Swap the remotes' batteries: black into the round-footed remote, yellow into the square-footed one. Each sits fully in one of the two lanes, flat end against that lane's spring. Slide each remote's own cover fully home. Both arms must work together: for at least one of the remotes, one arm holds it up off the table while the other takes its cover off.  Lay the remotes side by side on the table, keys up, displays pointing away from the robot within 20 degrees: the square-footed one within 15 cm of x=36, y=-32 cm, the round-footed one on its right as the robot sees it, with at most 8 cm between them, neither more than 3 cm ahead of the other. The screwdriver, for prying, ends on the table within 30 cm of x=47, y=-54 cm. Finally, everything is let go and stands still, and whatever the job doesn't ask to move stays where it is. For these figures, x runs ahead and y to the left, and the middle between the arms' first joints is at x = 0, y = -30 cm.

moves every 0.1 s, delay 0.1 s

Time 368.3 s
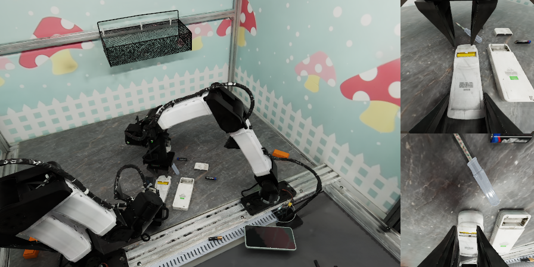C539 R463683414502600500599498486038 L461688386515557581598499482052

R500492503499500500518 L495501500
R500493501499499500517 L496501500
R500495499499499500508 L496501500
R499496498499499500505 L496501500
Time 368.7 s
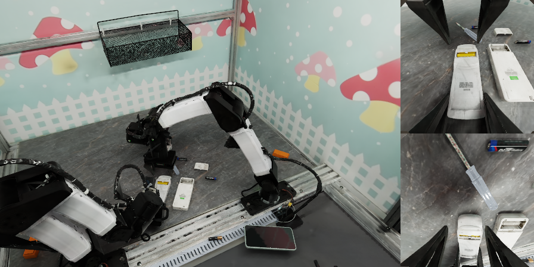C539 R464683416502600500599498486065 L461688386515557581598499482052

R499498497 L496501500
R499499497 L497501500
R498499496 L497501500
R499498496 L497501499
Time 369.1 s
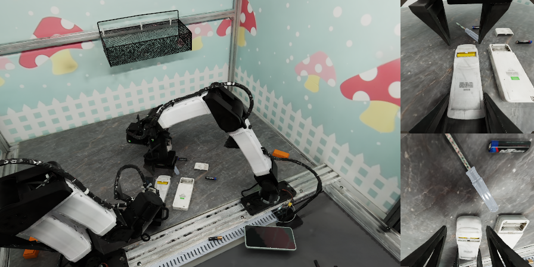C539 R464684416502600500599498486068 L460688386514557581599499483052

R499498496 L498501499
R499497496
R499496496
R500496496
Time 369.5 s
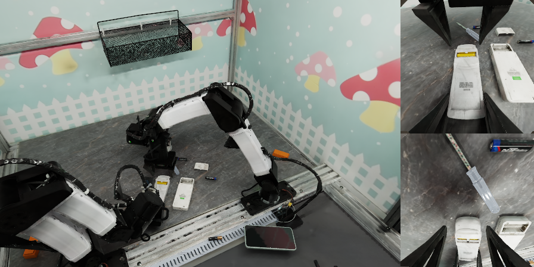C539 R464684416502600500599498486068 L460688386513557581599500484052

R500496496
R499496496
R499496496
R499496496
R500496497
R500496498
R499496498
R499496498
R498496499
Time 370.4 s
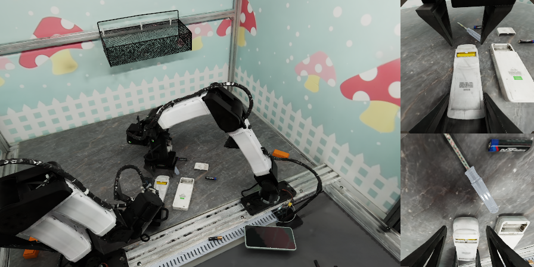C539 R464684416503600500599497486068 L459688386513557581599500484052

R498496500
R498497500
R498497500
R498497500
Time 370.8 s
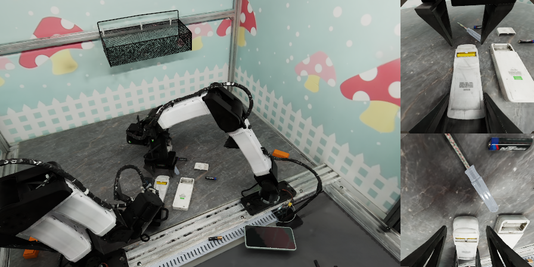C539 R464684416503600499599497486068 L459688386513557581599500484052

R499498500
R499498500
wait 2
R500501500
R499502499
R499504499
R499505500
R500508500
R500511499
R501513499
